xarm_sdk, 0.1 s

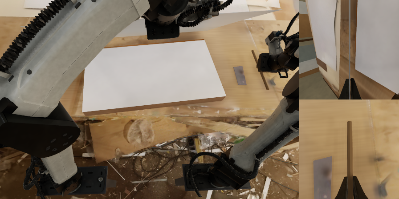R 410 -484 57, 50 -6 -86, -8 -100 2, 9. L 337 -38 338, 68 -1 -73, -73 -7 -68, 3. Camera -26 -1 617, 46 -3 -89, -3 -100 2
right.set_servo_cartesian([409.8, -484.0, 57.0, 178.4, -30.5, -3.9])
right.set_gripper_position(81)
left.set_servo_cartesian([336.5, -38.3, 337.8, -137.1, -3.0, -87.2])
left.set_gripper_position(26)

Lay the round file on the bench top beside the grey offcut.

right.set_servo_cartesian([423.8, -490.8, 34.9, 180.2, -34.0, -2.7])
right.set_gripper_position(0)
left.set_gripper_position(0)
